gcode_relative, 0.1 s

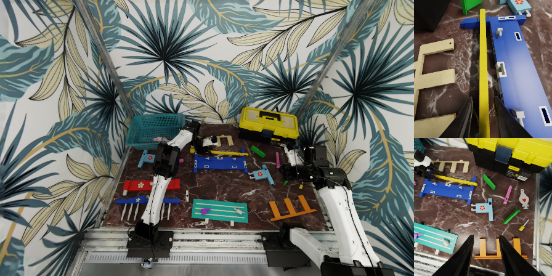R 246 -296 239, 55 9 -83, 17 -99 1, 46. L 479 29 33, -3 -70 -71, -100 7 -2, 37. Camera -114 68 893, 63 -1 -78, 0 -100 2

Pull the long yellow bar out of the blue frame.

T1 G91 G1 X0.0 Y0.0 Z0.0 A0.0 B0.0 C0.0 S45.7
T2 G91 G1 X0.2 Y0.4 Z0.2 A0.0 B0.0 C0.0 S36.2
